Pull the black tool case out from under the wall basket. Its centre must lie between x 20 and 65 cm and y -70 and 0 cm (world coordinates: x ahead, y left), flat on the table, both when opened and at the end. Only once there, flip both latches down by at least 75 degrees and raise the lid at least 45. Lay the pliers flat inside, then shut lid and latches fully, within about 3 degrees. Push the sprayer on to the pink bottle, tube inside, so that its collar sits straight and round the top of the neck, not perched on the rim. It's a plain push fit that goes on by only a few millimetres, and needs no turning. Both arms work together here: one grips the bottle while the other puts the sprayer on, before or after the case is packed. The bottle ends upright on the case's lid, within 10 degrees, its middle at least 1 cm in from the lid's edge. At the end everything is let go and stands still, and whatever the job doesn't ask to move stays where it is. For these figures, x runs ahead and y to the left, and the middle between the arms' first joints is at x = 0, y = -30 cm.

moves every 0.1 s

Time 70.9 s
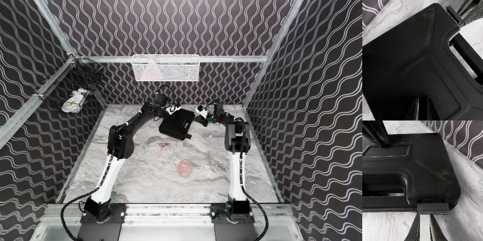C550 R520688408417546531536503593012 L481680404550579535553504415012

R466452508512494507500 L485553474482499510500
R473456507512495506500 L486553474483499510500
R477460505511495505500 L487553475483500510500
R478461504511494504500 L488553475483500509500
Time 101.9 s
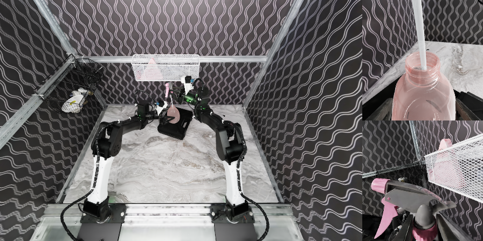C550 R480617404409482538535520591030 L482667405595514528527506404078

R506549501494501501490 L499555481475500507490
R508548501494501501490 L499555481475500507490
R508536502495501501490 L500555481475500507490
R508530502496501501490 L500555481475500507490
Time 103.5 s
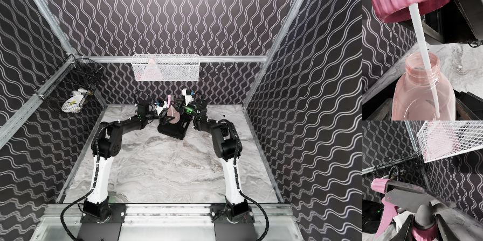C550 R481635403410482539533531589030 L482667405595514528527506404078

R505518503495501500490 L500555481475500507490
R505517502495501500490 L499555481475500507490
R505517502495501500490 L499555481475500507490
R505517503495501499490 L499555481475500507490
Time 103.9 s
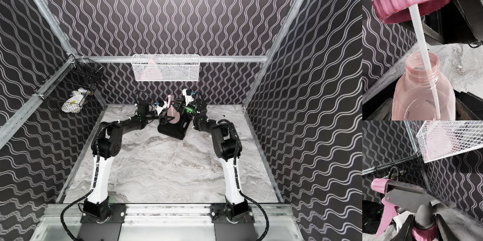C550 R481635403410481540533532589030 L482667405595514528527506404078

R505517503496501499490 L500555481475500507490
R505517503496501499490 L500555481475500507490
R505517503496501499490 L500555481475500507490
R505517503495501499490 L499555481475500507490
R505517503495501499490 L499555481475500507490
R505517502495501499490 L499555481475500507490
R505517502496501499490 L499555481475500507490
R505517503496501499490 L499555481475500507490
R505516503496501499490 L499555481475500507490
R504516502496501499490 L500555481475500507490
R504516502496501499490 L500555480475500507490
R505516503496501499490 L500555481475500507490
R505516503496501499490 L499555481475500507490
R505517503496501499490 L499555481475500507490
R505516503496501499490 L499555481475500507490
R505516503496501499490 L499555481475500507490
R505516502496501499490 L499555481475500507490
R505516502496501499490 L500555481475500507490
R505516503496501499490 L500555481475500507490
R502518498499497498490 L499555481475500507490
R500520493502494496490 L499555481475500507490
R500527493501494496490 L499555481475500507490
R500532495499495496490 L500555481475500507490
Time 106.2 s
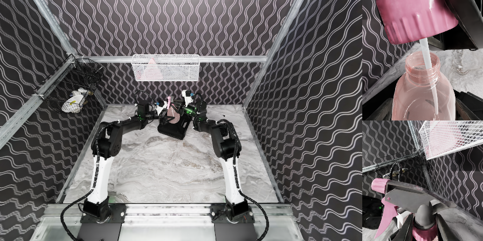C550 R481637402409482537530530590030 L482667405595514528527506404078

R502534497496496496490 L500555481475500507490
R502537498494497496490 L499555481475500507490
R495538496492496496490 L499555481475500507490
R494536496492496496490 L499555481475500507490
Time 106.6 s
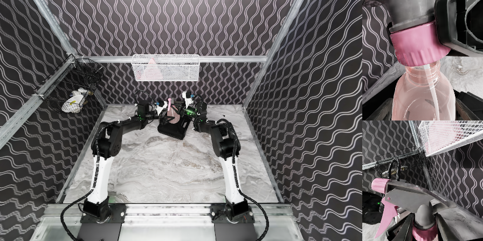C550 R481641402408482536530529591030 L482667405595514528527506404078

R494534496492496496490 L500555481475500507490
R494534496491497496490 L499555481475500507490
R494534496491497496490 L499555481475500507490
R494534496491497496490 L499555481475500507490
R494534496491496496490 L500555481475500507490
R494534496491496496490 L500555481475500507490
R494534496491496496490 L500555481475500507490
R494534496491497496490 L499555481475500507490
R494534496491497496490 L499555481475500507490
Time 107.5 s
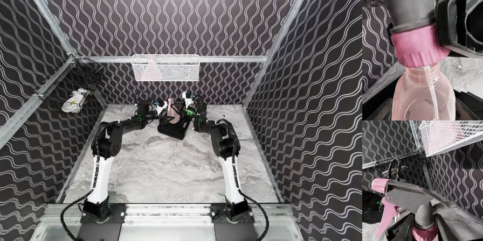C550 R481641402408482536530528591030 L482668405595514528527506404078

R494533497490497496490 L499555481475500507490
R494533497490497496490 L499555481475500507490
R494533497490497496490 L500555481475500507490
R494533497490497496490 L500555481475500507490
R494533497490497496490 L500555481475500507490
R494533497490497496490 L499555481475500507490
R494532497490497497490 L499555481475500507490
R494532497489497497490 L499555481475500507490
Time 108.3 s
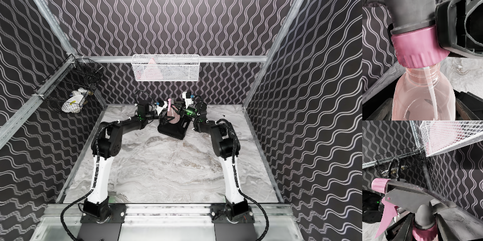C550 R481641402408482536530527591030 L482668405595514528527506404078

R494532497489497497490 L499555481475500507490
R494532497489497496490 L499555481475500507490
R494532497490497496490 L500555481475500507490
R494532497489497496490 L500555481475500507490
R494532497489497496490 L500555481475500507490
R494532497489497496490 L499555481475500507490
R494532497489497496490 L499555481475500507490
R496515497494498498490 L499555481475500507490
R499497497498499500490 L499555481475500507490
R501480497503501501490 L499555481475500507490
R503463497507502503490 L500555481475500507490
R505469500503503502490 L500555480475500507490
R506475502500504502490 L500555481475500507490
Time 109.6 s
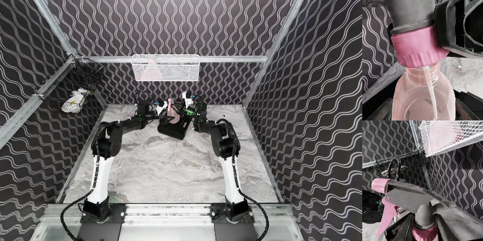C550 R481641402409482536531528591030 L482668405595514528527506404078

R506476502500504502490 L499555481475500507490
R505480501500503502490 L499555481475500507490
R505481500501503503490 L499555481476500507490
R505484500501502502490 L500555481476500507490
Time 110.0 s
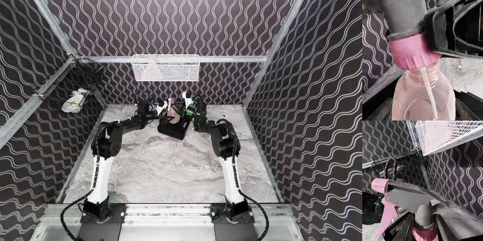C550 R481642403409483538532530590030 L482668405595514528527506404078

R504487500500502502490 L500555481476500507490
R504489501 L499555481476500507490
R504489501500502502490 L499555481476500507490
R503491500499501502490 L499555481476500507490
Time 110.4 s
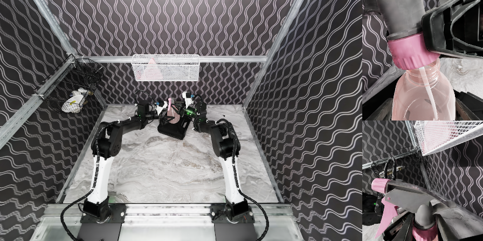C550 R481642404409483539532531589030 L482668405595514528527506404078

R502494500 L499555481476500507490
R502493500 L499555481476500507490
R502493500 L499555481476500507490
R502493500 L500555481476500507490
R502493500 L500555481476500507490
R502493500 L499555481476500507490
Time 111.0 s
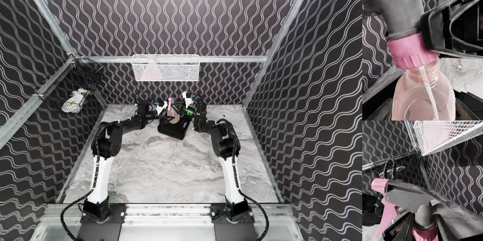C550 R481642404409483539532532589030 L482667405595514528527506404078

R502493500 L499555481476500507490
R502494500 L499555481476500507490
R502494500 L499555481476500507490
R502494499 L499555481476500507490
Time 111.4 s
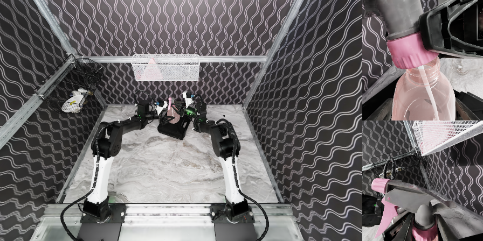C550 R482642404410483539532533589030 L482667405595514528527506404078

R502494499 L499555481476500507490
R501493499 L500555481476500507490
R501493498 L499555481476500507490
R501493498 L499555481476500507490
R501493498 L499555481476500507490
R501493498 L500555481476500507490
R501493498 L500555481476500507490
R501493498 L499555481476500507490
R501493498 L499555481476500507490
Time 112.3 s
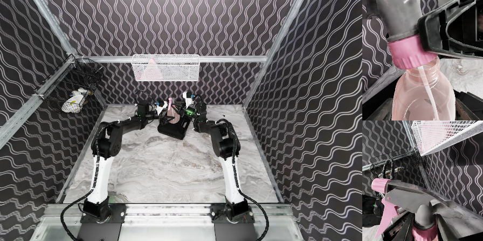C550 R482642404410483540533533588030 L482667405595514528527506404078

R501493498 L499555481476500507490
R501493498 L499555481476500507490
R501493499 L499555481476500507490
R500493499 L499555481476500507490
R500493499 L500555481476500507490
R500493499 L500555481476500507490
R500493499 L500555481476500507490
R501497499501498499490 L499555481476500507490
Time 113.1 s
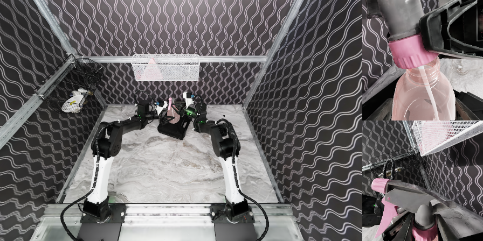C550 R482642404410483540533533589030 L482667405595514528527506404078

R501501500501496499490 L499555481476500507490
R502506501501496499490 L499555481476500507490
R502510502500496499490 L499555481476500507490
R501520500497496498490 L499555481476500507490
